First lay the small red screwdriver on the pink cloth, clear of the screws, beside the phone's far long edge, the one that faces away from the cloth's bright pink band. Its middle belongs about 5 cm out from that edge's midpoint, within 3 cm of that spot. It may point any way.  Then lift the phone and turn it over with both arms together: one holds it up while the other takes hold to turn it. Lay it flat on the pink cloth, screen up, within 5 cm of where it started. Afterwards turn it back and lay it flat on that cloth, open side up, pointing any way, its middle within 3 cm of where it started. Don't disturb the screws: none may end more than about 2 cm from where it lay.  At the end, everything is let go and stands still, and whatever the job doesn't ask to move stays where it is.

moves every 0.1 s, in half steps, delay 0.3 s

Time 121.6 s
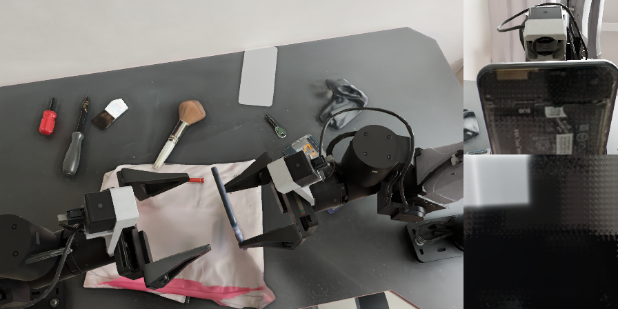C565 R503620281404497471472498596076 L494609283595492530530504405091

R496500501
R498504502
R500506502
R500508500
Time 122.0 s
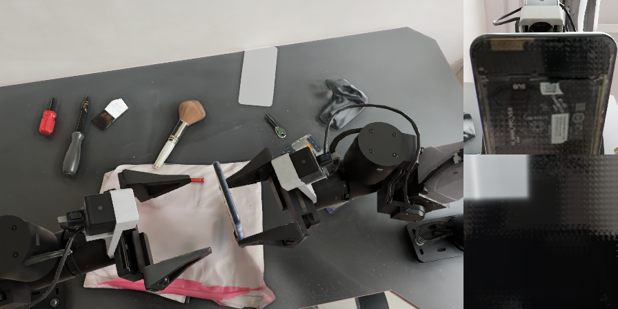C565 R502618281404495471471497596076 L495609283595492529529504405091

R500508500
R500508500
R500508502
R500508500
R500506500
R500504500
hold
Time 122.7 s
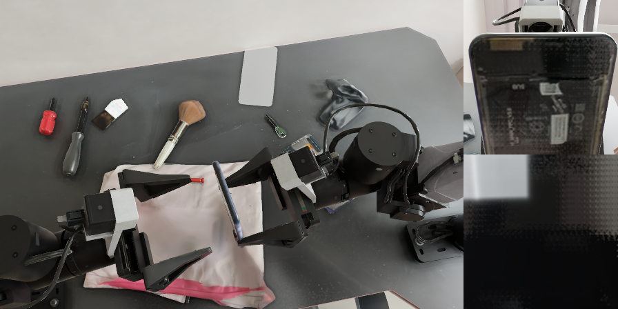C565 R502619281404496471471497596076 L495609283595492529529504404091

hold
hold
hold
L504504501
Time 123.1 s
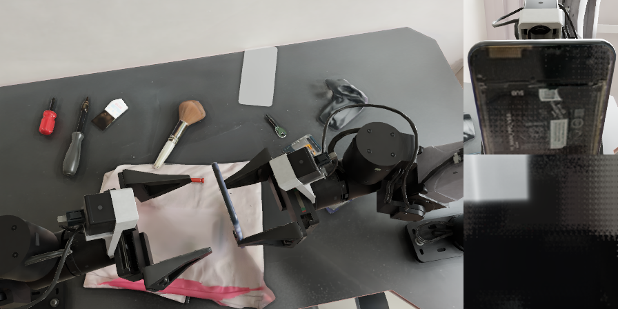C565 R502619281404497471471498596076 L495609283595492529529504404091

L510508502
L520506504
L525500507
L529488510501498494500
L530482512502498492500
L526480512504498493500
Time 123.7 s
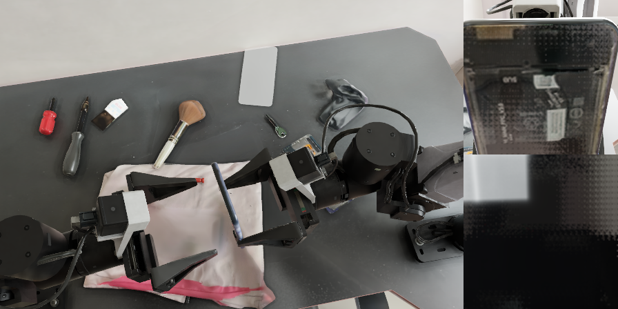C565 R502619281404497471471498596076 L498613283596496528528504404091

L524482511504498493500
L518484510502498492500
L516488510501498494500
L509488508501498494500
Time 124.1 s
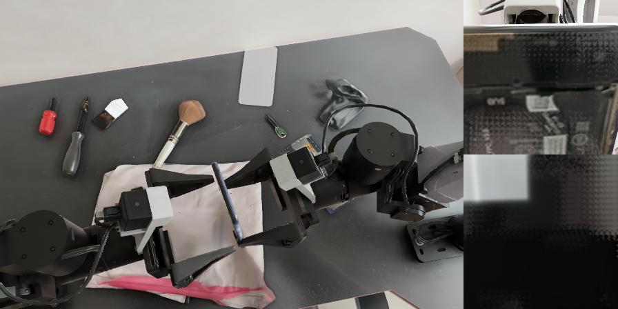C565 R502619281404497471471498596076 L503612284596494528528504404091

L503490507
L499492506
L497494505
L497496505
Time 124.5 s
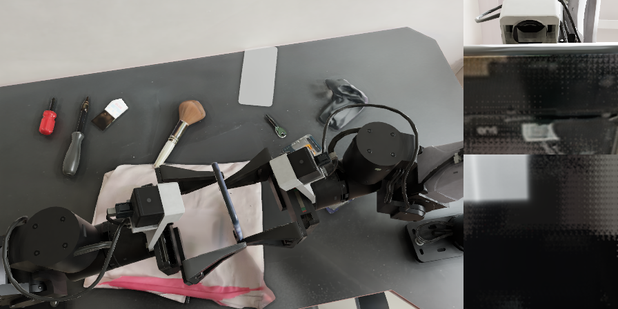C565 R502619281404497471471498596076 L505611285596493528528504404091

L497496505
L497498505500498498470
L499500504500498500470
L500502502500498500484
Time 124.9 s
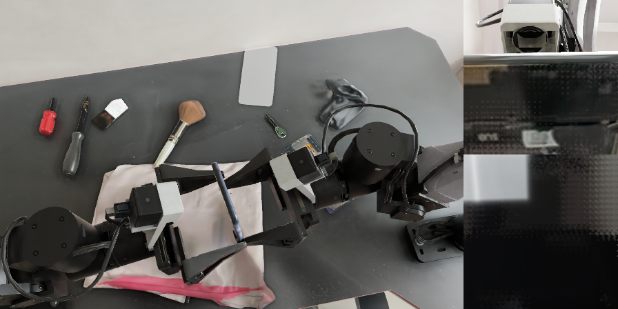C565 R502619281404497471471498596076 L505610285596492528528504404091

L500502500500500500486
L500502502500498500486
L500502502500498500486
hold
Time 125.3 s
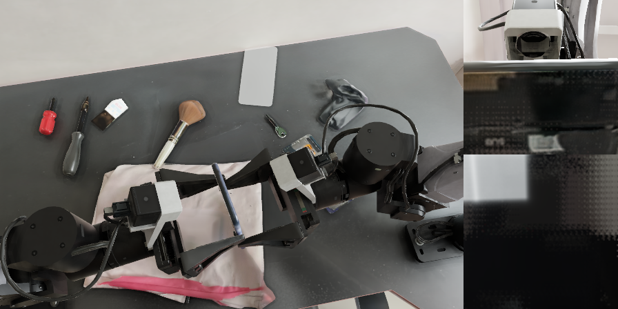C565 R502619281404497471471498596076 L505610285596491528529504404076

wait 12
R500500502500502500514
R500502502500502500511
R500500502500502500508
R497506504 L496494501
R497510504 L496492501
R497510504 L496492501
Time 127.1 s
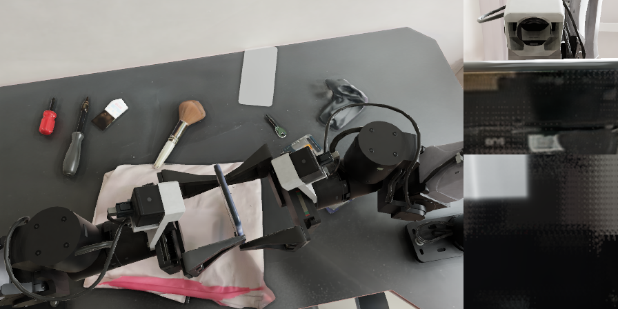C565 R502618281404495471471497596087 L506611285596493528529504404076

R527510510499502496506 L496498501502500502490
R554510517499504496506 L494506501500502508490
R582512519500510490500 L492516500499504516490
R597526516500516480500 L490524500499506524490
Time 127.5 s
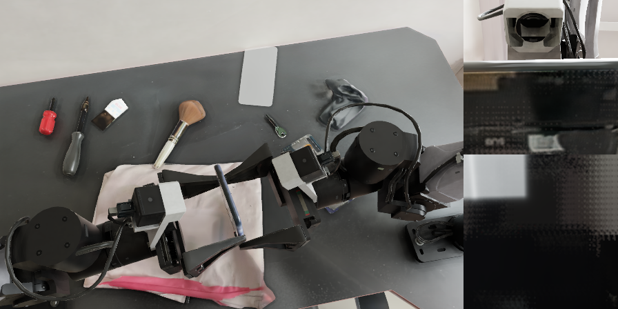C565 R502618281404495471472497596088 L506611285596493528529504404076

R589538506498520469500 L485534503497508534490
R576556508498526461500 L485540501497512542490
R556576504496528452500 L482548498495516554490
R545596499495526446500 L478554496495520562490
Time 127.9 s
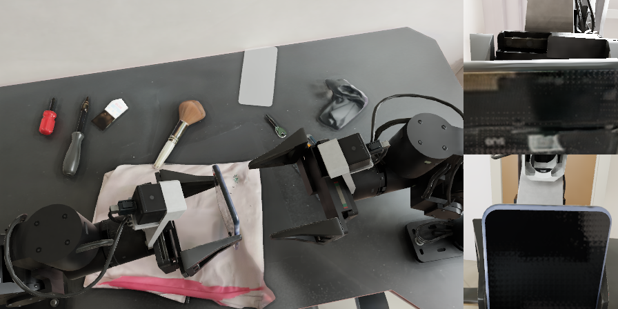C565 R516608284403489478479493597091 L503615286595502530530504405076

R535602497495522448500 L469570493493524574490
R528594502496522452500 L461584490489526583490
R518580504498516461500 L454594486488526589490
R509568508498512469500 L450600484485528593490
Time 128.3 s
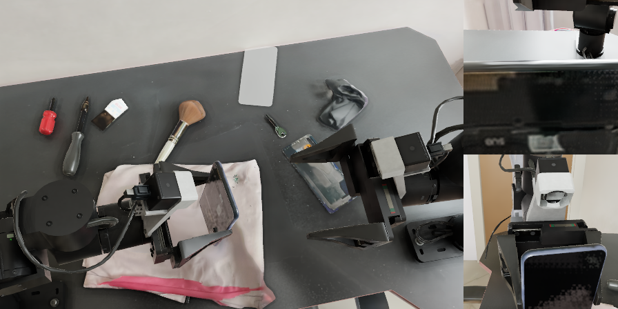C565 R524607282401496489489495599091 L501621289593527527525509404076

R504554509499508477500 L446610483482528596490
R503540505497504483500 L440610483480526598490
R502534500497500485500 L437604481480526596490
R502530498497500487500 L435598480480524594490
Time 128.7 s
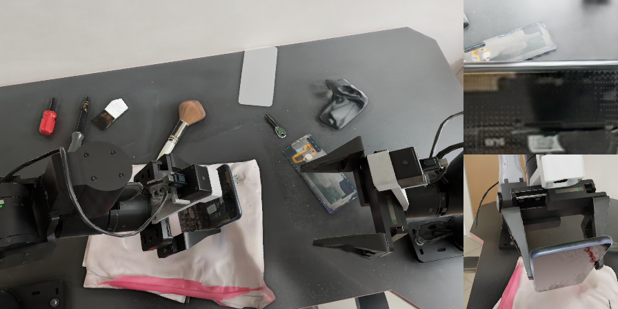C565 R526613283400507496495496600091 L498632292576562519514513402076

R502524498498500489500 L434596484482522594490
R500516498497500493500 L431594486484520595490
R500510498 L431588486486520587490
R498504498 L430582481485518581490
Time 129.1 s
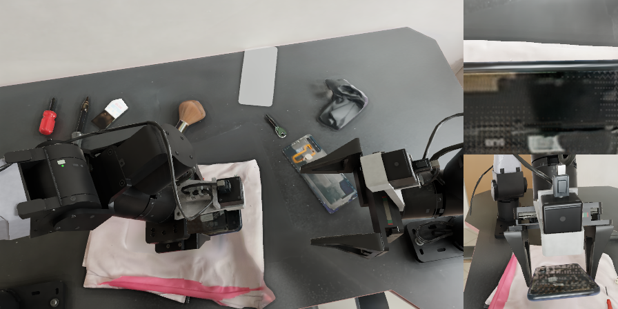C565 R527616283401512497496496600091 L494648292541591507500508400076

R498504498 L435572476487514561490
L444564476489510543490
L448540477492508531490
L453526478491508525490
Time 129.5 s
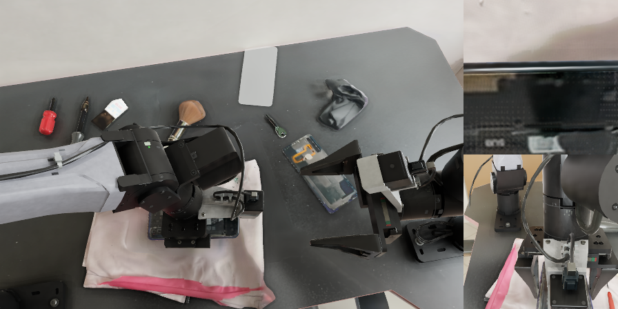C565 R527616283401513496496496600091 L492660293516599502494503400076

L456522477491506523490
L456522477491506523490
L456522477491506523490
L456524477489506522490
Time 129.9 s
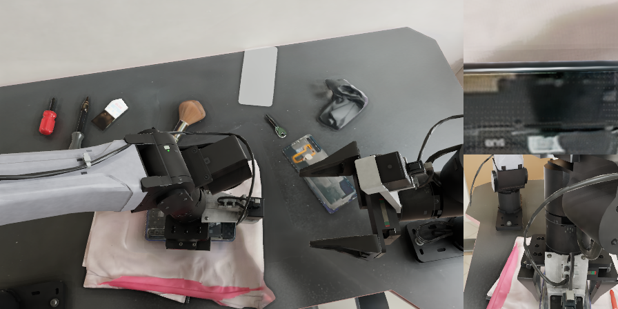C565 R526617283401514496496497600091 L491663293513599503493504400076

L458520477489506522490
L461514480492504519490
L469506483493502515490
L478500487496500509490
L487498493497500505490
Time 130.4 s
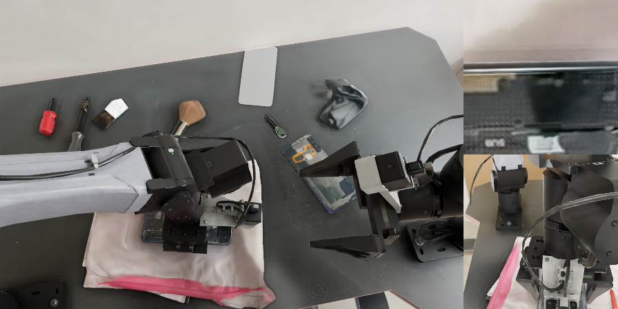C565 R526617283401514496496497600091 L488666292507600500490501400076

L495498497
hold
hold
hold
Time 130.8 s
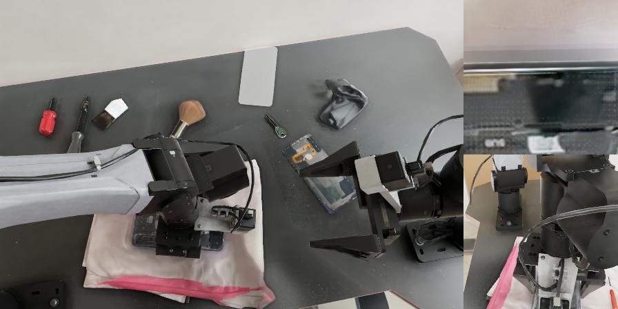C565 R526617283401514496496497600091 L486666290503600498490498401076

hold
hold
hold
hold
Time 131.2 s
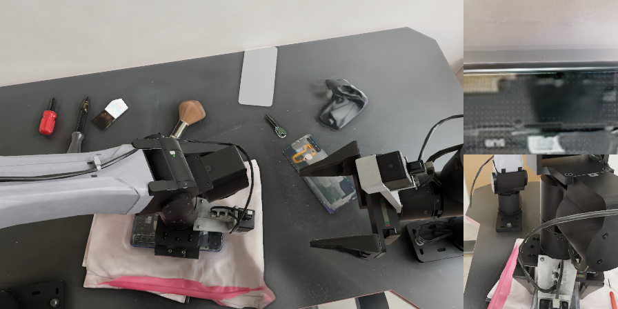C565 R526616283401513496496497600091 L485666290502600498490498401076

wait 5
L502506502
L504514503
L504522503
L504530503
L502530502
L502524502
L504514503
L505512503
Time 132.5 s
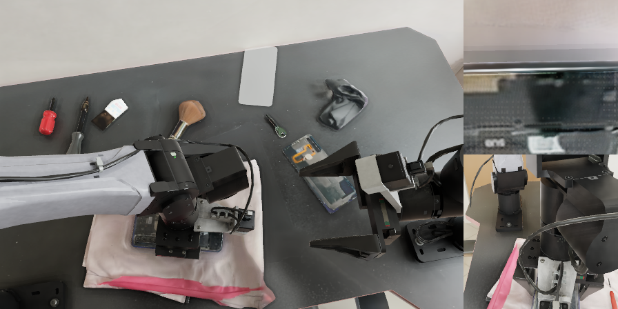C565 R526617283401513496496497600091 L485668290502600498490498401076

L504510503500500498514
L502510502500500498510
L500508502500500500507
L500506502
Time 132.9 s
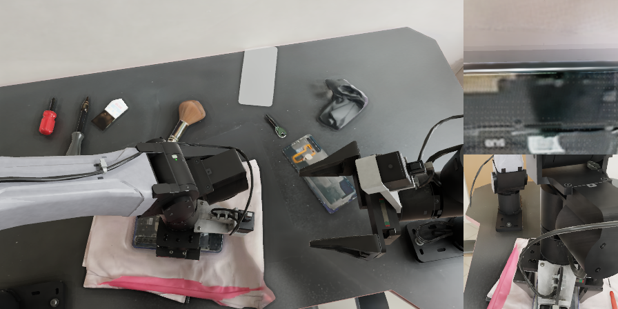C565 R526617283401513496496497600091 L486669290503600498490498401078

L498504500
L498504500
L498504500
L496474499500500500506
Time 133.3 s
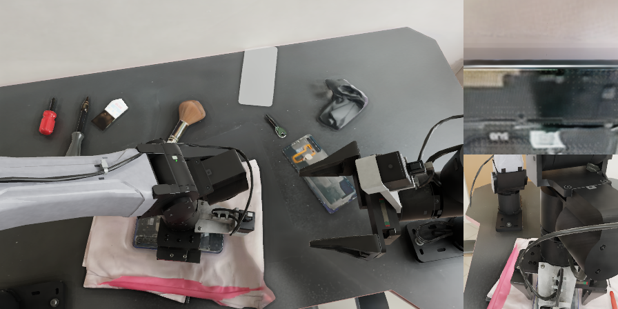C565 R526617283401513496496497600091 L486669290503600498489499401086

L494444501500500500506
L475398501499500485500
L461354502498500471500
L438336503497500454500
L415350495495500448500
L408398481490504461500
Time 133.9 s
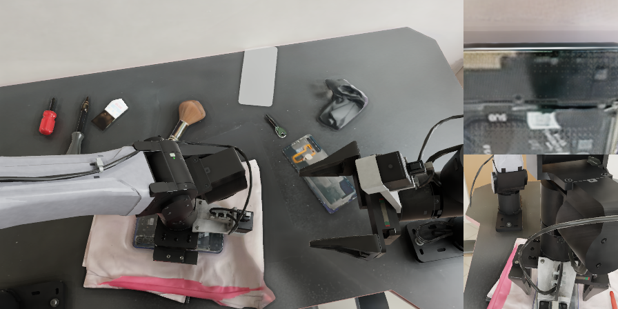C565 R526617283401513496496497600091 L484662291507600500489500401091

L419432475487508473500
L457460473487512483500
L479476471488510489500
L496482471490510490500
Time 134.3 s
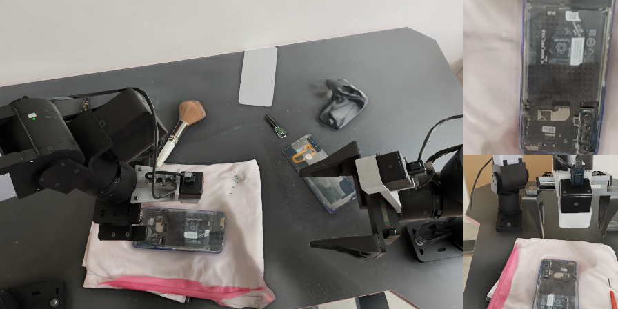C565 R526617283401513496496497600091 L470642295529596503494505400091

L499480475492506490500
L501480478494504491500
L500478480494504491500
L499480484495502493500
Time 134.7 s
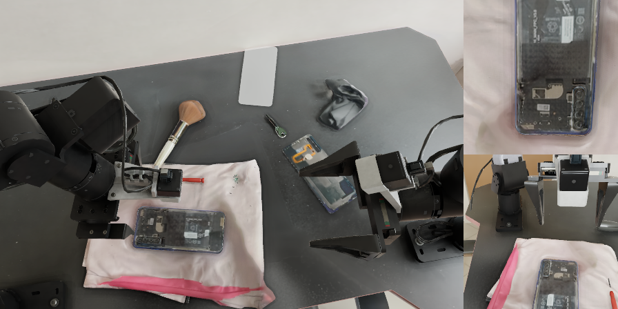C565 R526617283401513496496497600091 L468642294530595499490502400091

L500486488497502495500
L501492496
L502496500
L504496503
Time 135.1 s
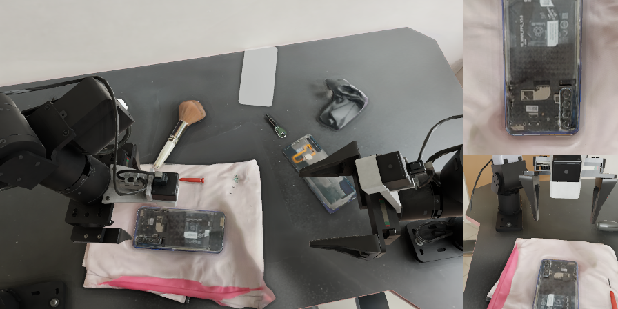C565 R526617283401513496496497600091 L468639291533594497489500401091

L503496505
L503496505
L503496505
L503496505
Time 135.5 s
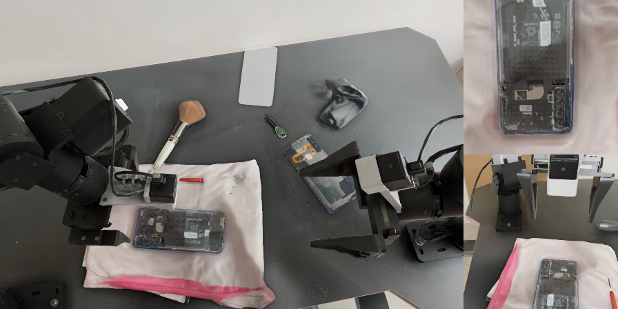C565 R526617283401513496496497600091 L468639291533594496489500401091

L503496505
L503496505
L501498504
hold
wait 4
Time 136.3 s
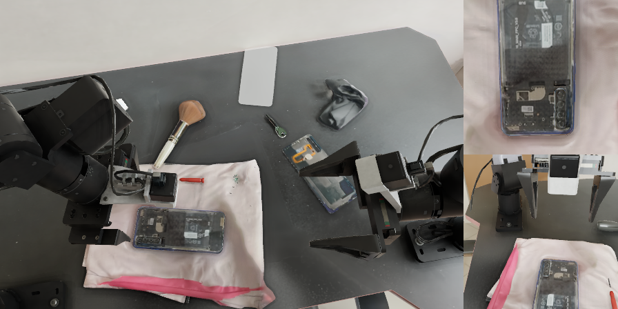C565 R526617283401513496496497600091 L469639291533594496489500401091

hold
hold
hold
hold
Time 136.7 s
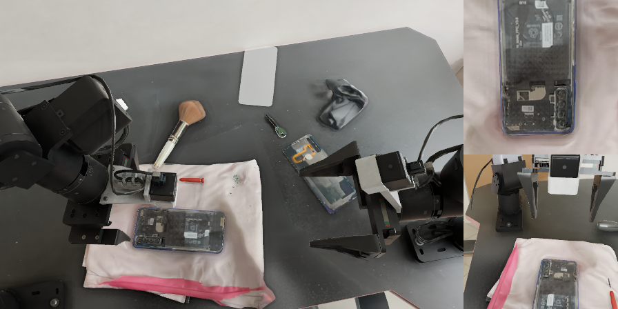C565 R526617283401513496496497600091 L468639291533594496489500401091

hold
hold
hold
hold
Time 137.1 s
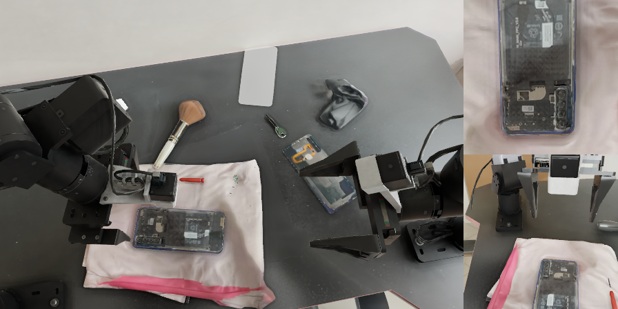C565 R526617283401513496496497600091 L468639291533594496489500401091

done
